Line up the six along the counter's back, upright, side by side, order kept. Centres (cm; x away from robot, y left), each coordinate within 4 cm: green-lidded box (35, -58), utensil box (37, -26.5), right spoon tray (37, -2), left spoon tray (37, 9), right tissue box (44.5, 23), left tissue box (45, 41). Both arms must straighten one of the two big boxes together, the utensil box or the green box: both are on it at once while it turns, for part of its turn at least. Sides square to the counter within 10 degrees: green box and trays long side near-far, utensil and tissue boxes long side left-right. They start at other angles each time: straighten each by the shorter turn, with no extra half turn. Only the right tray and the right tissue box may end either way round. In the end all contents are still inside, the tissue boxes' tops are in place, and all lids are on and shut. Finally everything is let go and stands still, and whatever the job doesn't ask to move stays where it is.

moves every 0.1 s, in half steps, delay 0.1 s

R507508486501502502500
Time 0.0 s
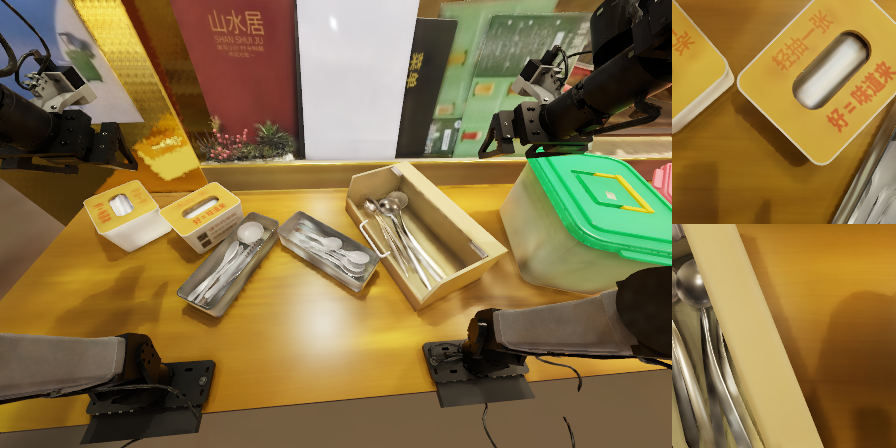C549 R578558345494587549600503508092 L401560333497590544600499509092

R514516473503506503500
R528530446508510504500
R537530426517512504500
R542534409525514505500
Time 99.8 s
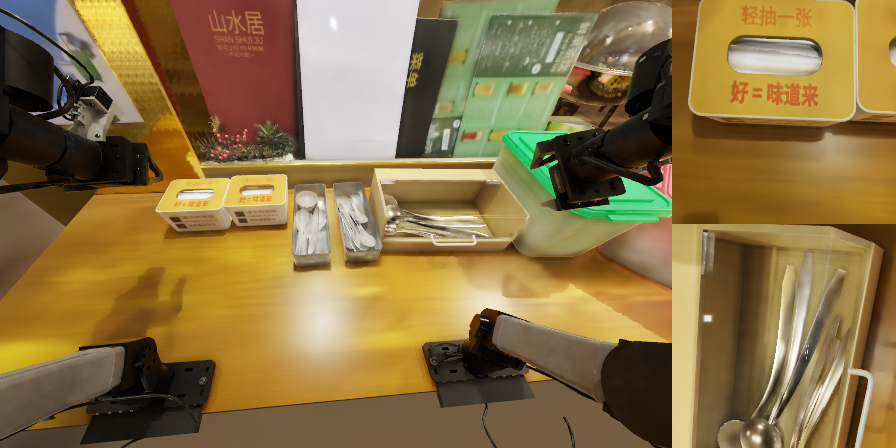C549 R595566332518582554515552416070 L410567331494581558599498513070

L501480448491498502500
L499488467493498501500
L496494480494498502500
L496494485
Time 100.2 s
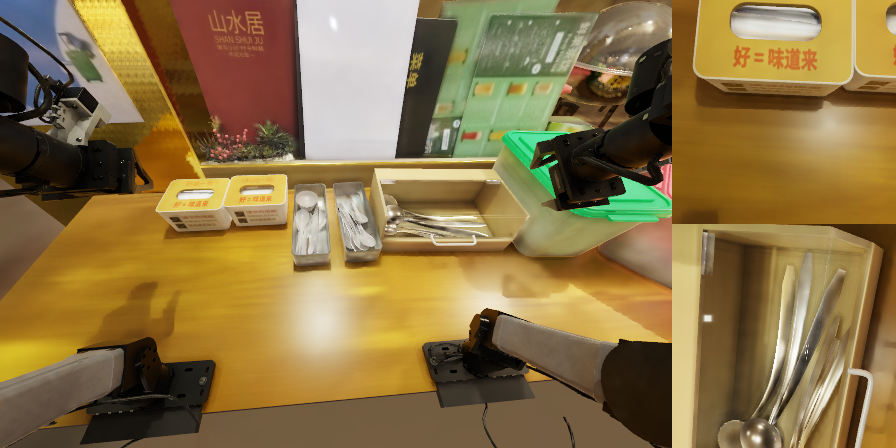C549 R595566332518582554515552416070 L411565326495583556599498513070

L495492488
L495490491
L496492493
L496494495
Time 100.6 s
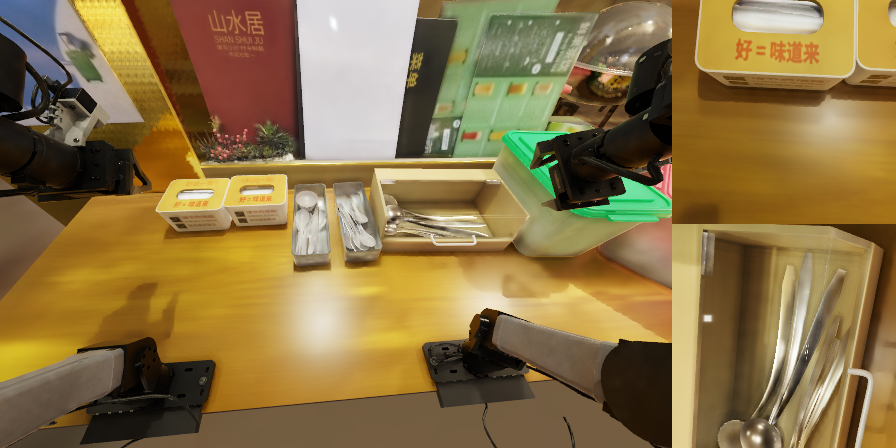C549 R595566332518582554515552416070 L411565325494583555599498513070

hold
hold
hold
hold
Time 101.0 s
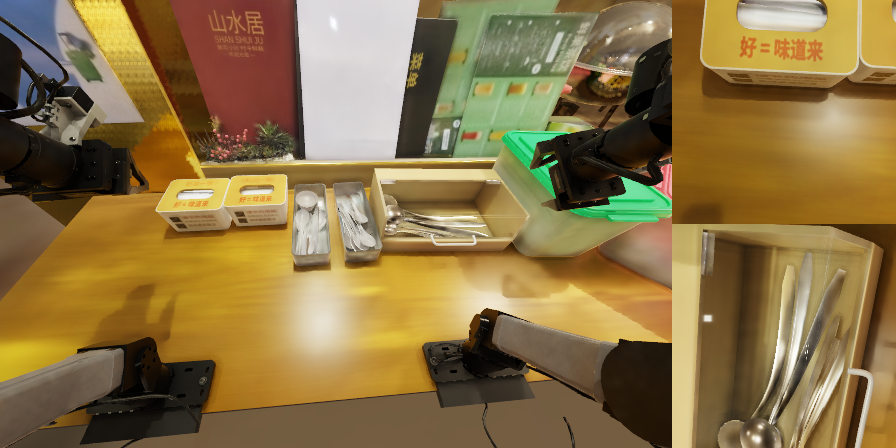C549 R595566332518582554515552416070 L411564325493584554599499514070

hold
hold
hold
hold
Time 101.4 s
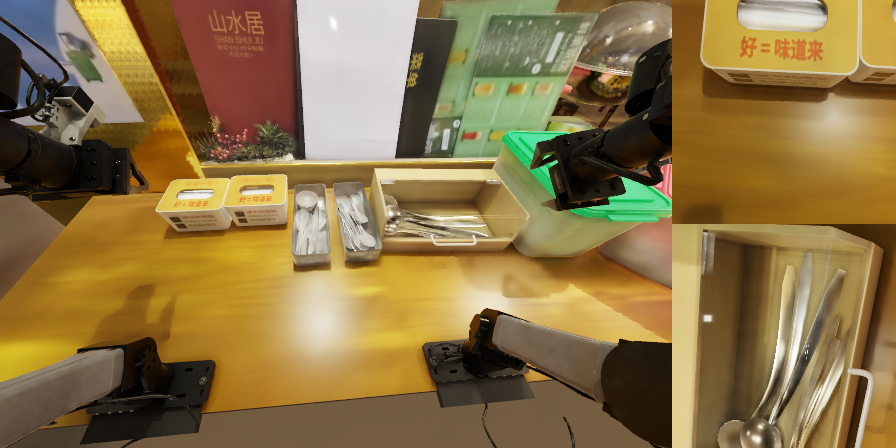C549 R595566332518582554515552416070 L411564325493584554599499514070

hold
hold
hold
hold
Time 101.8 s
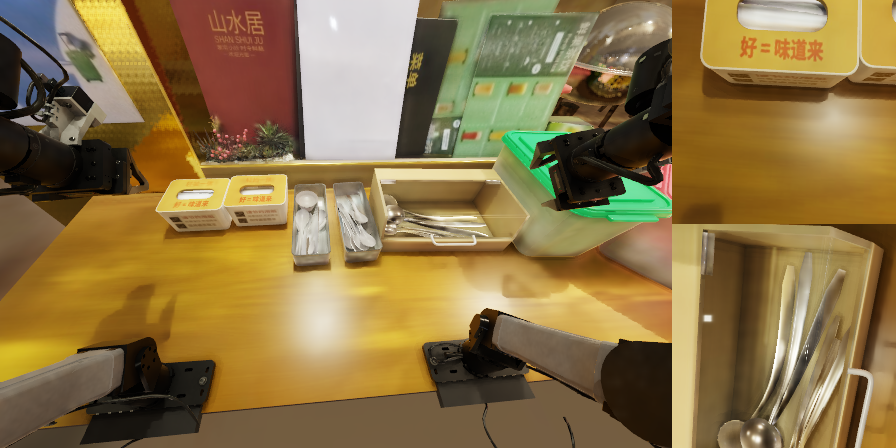C549 R595566332518582554515552416070 L411564325493584554599499514070

hold
hold
hold
hold
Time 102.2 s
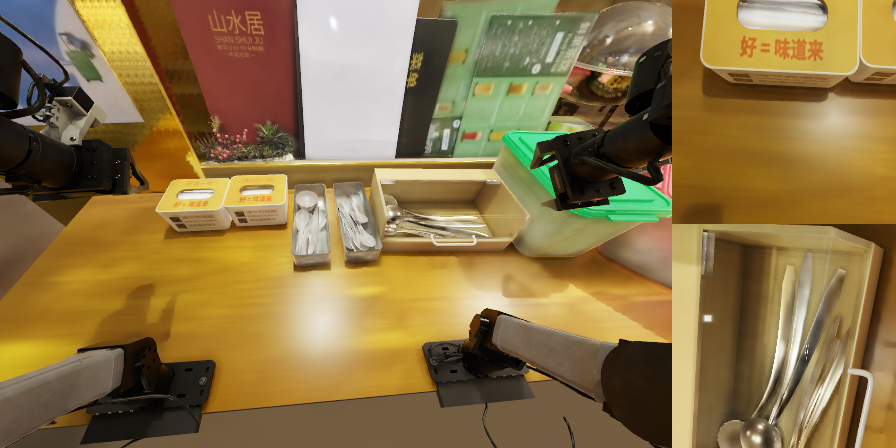C549 R595566332518582554515552416070 L411564325493584554599499514070

done
